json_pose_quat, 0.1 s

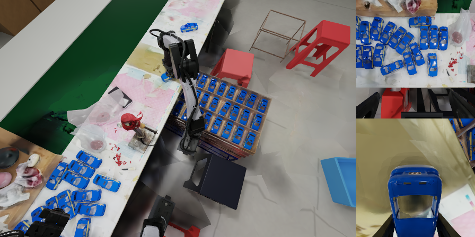R 278 -536 258, -5 7 -100, -76 64 8, 52. L 272 270 549, 48 -1 -88, -1 -100 1, 92. Camera 0 0 1026, 14 -33 -93, -92 -39 0
{"right": {"position": [0.278, -0.536, 0.258], "rotation": [0.008, 0.420, -0.906, -0.041], "gripper": 0.052}, "left": {"position": [0.272, 0.270, 0.549], "rotation": [0.004, 0.969, -0.002, 0.248], "gripper": 0.092}}

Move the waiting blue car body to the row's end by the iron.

{"right": {"position": [0.290, -0.536, 0.295], "rotation": [-0.001, 0.539, -0.842, -0.005], "gripper": 0.042}}
